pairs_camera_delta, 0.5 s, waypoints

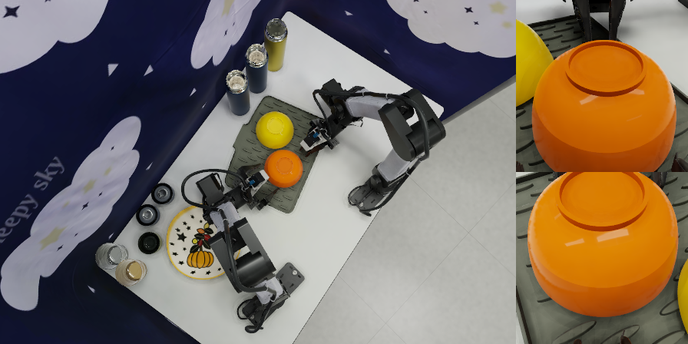R 146 -64 1185, -64 60 49, -62 -77 14, 20. L 26 19 1166, 76 -48 43, 59 80 -15, 87. Camera 1180, 0 -16 -99

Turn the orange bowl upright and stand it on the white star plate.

R: position x=-1 y=+2 z=-1 rotation rx=-0.3 ry=+0.3 rz=-0.1 grip=-1 | L: position x=+0 y=+3 z=+7 rotation rx=-1.3 ry=-1.0 rz=+0.2 grip=+1
